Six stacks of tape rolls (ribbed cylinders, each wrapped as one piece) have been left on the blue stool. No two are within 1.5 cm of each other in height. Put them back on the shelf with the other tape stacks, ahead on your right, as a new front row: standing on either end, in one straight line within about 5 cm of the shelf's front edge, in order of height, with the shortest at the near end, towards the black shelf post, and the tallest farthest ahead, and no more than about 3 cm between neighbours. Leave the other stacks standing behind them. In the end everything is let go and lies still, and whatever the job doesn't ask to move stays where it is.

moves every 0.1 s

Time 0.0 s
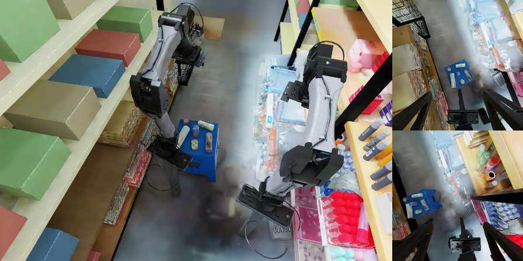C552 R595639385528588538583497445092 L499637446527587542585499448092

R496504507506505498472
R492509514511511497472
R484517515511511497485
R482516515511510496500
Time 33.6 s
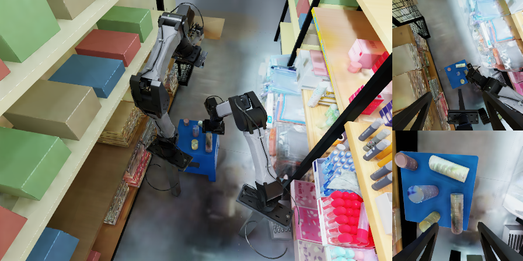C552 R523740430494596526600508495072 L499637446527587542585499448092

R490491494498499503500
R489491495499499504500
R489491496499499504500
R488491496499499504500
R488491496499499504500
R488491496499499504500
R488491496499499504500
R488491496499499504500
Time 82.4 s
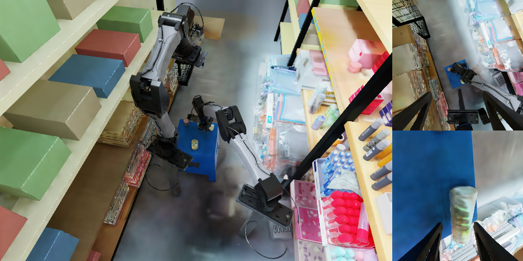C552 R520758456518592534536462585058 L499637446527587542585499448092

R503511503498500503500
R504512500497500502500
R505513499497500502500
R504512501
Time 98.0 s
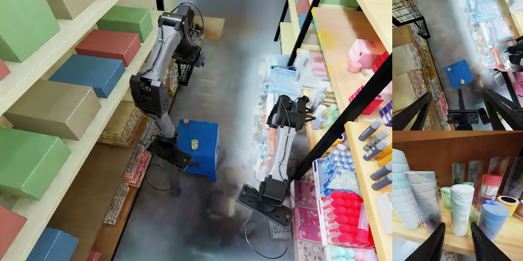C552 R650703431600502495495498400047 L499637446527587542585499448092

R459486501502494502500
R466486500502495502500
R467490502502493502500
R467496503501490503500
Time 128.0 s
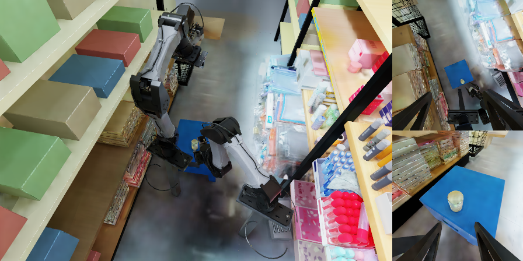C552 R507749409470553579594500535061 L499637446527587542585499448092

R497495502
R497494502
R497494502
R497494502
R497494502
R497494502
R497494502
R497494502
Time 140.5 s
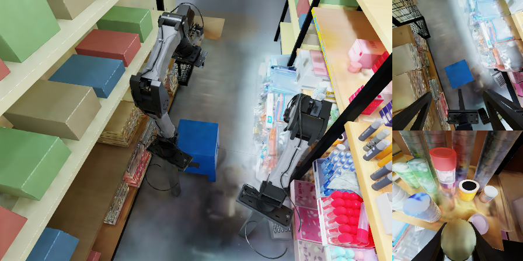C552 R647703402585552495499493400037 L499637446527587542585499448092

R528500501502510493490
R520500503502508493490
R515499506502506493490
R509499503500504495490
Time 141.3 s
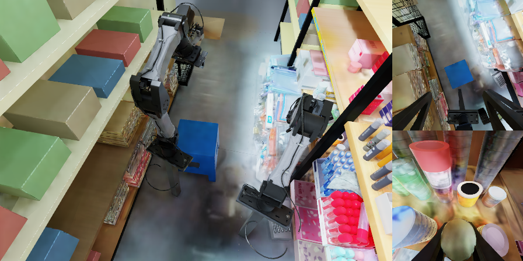C552 R652707402586550491492496400037 L499637446527587542585499448092

R500499509502497501490
R500499509502497501490
R500500508501497501490
R500500505
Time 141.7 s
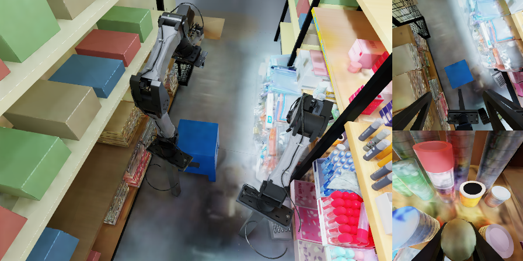C552 R652707403586550494493499400037 L499637446527587542585499448092

R500500504
R499500503
R499500502
R499500502
R499500502
hold
R499500502
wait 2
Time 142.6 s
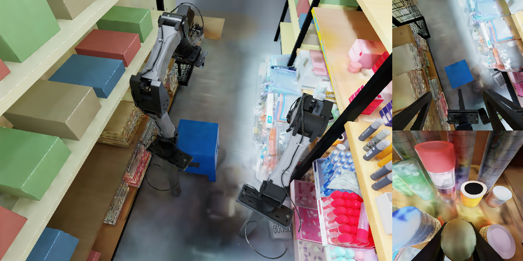C552 R653707404586550494494499400037 L499637446527587542585499448092

R500500501498499501514
R500499501499499501511
R500499501499500501510
hold
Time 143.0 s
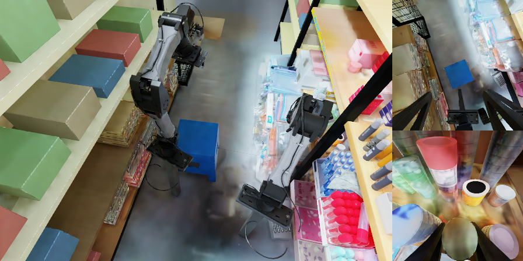C552 R652707404585552496495499400047 L499637446527587542585499448092

R497490498499502498500
R494481496501503497500
R492479496501504497500
R490476497501504497500
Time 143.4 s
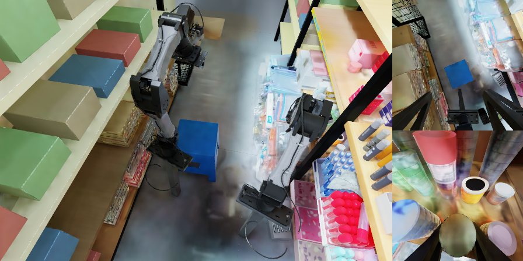C552 R651708404584553495496497400047 L499637446527587542585499448092

R486469497502504496500
R484462498502504495500
R479457498501501495500
R473456497499499495500
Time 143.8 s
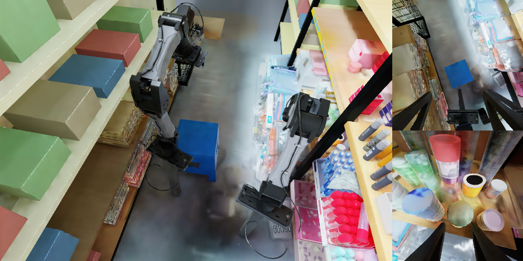C552 R644704405584555497498496400047 L499637446527587542585499448092

R476456508502492495500
R481459516504487496500
R490469512504489497500
R496473512504490497500
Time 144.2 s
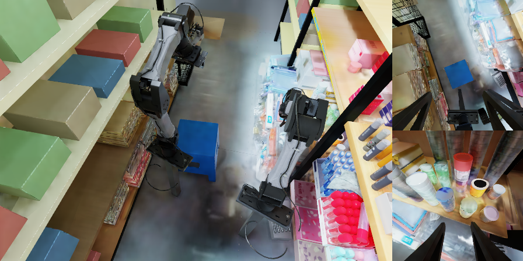C552 R639697409584554507509498400047 L499637446527587542585499448092

R498475511505491497500
R499469515506492496500
R501462520508492495500
R502466519507494495500
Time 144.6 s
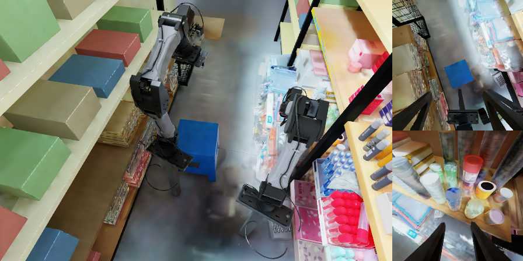C552 R638696412582555514518497402047 L499637446527587542585499448092

R502471519507495496500
R503475517506497496500
R505478516506498496500
R505480514506499496500
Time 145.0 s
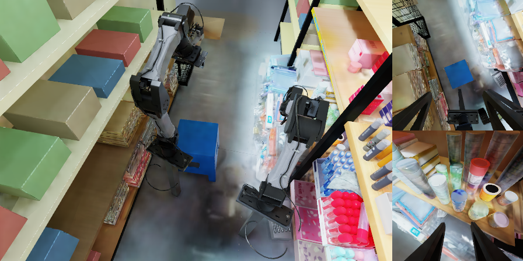C552 R638695415582555517522498402047 L499637446527587542585499448092

R504481508505501496500
R504482504504502495500
R504482500503503495500
R504482499503504495500
R504482499503504495500
R504482499503503495500
R504482499503503495500
R504482499503503495500
R504482499503504495500
R504482499503504495500
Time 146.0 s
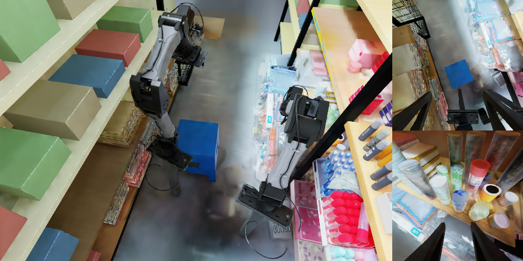C552 R638694415582555517522498402047 L499637446527587542585499448092

R504483500503503495500
R503483500503503495500
R503483500503503496500
R503483501504502496500
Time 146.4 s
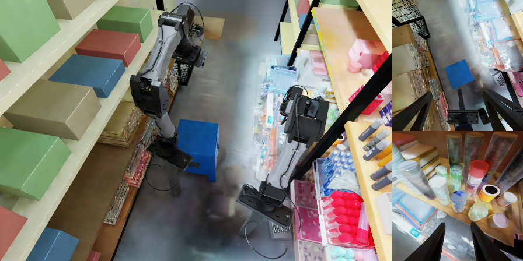C552 R638694414582554516521497402047 L499637446527587542585499448092

R503484501504502496500
R503484501504502496500
R503484501504502496500
R503484501504502496500
R503484501504502496500
R502484501503502496500
R502486501503502497500
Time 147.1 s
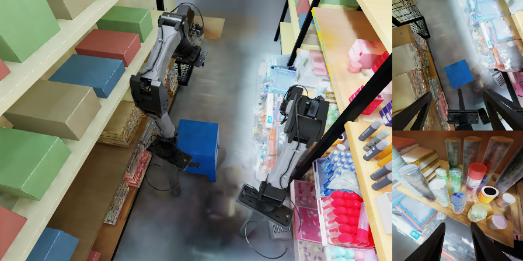C552 R639693414584552516520498402047 L499637446527587542585499448092

R501488501502501498500
R500491502
R500492502
R500492502
R500491502
R500491502
R500491502
R500492502
R500492502
R500493502
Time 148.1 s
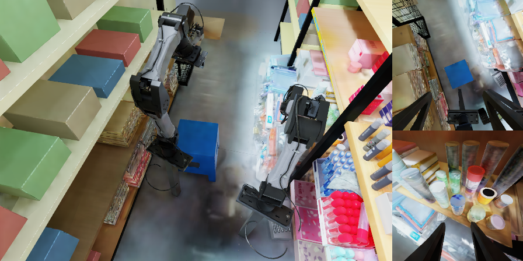C552 R639692414584552516520498402047 L499637446527587542585499448092

R500494502
R500494502
R500494502
R500495502
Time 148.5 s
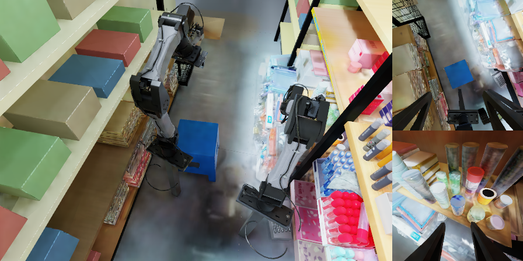C552 R639691414584551516519499402047 L499637446527587542585499448092

R500497502
R500497502
R500497502
R500498501
R500498501
hold
R500498501
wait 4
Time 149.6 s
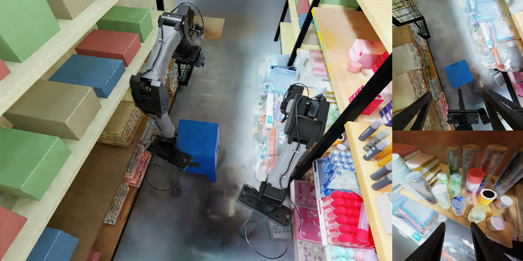C552 R639690415585551517520499402047 L499637446527587542585499448092

hold
hold
hold
hold
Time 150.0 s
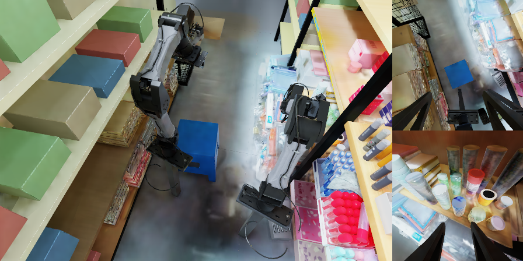C552 R639690415585551517520500402047 L499637446527587542585499448092

hold
hold
hold
hold
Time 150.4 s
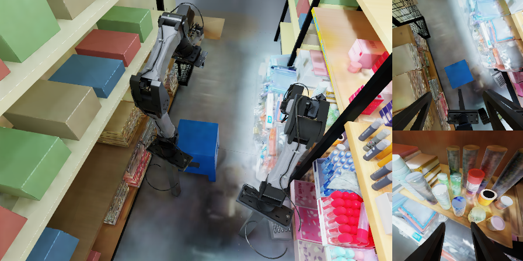C552 R639690415585551517520500402047 L499637446527587542585499448092

done
